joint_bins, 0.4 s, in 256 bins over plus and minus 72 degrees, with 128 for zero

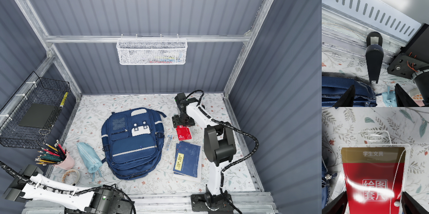R joints 17 112 91 -60 1 10, 389 -187 102, 15 3 -99, 12 -99 -1, 76. L joints -101 70 46 -73 -9 55, 1 154 92, 19 9 -98, -40 92 1, 59. Camera -114 -67 903, 63 0 -78, -1 -100 -1

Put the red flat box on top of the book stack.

135 94 88 131 129 141 95 128 128 128 128 128 128 160
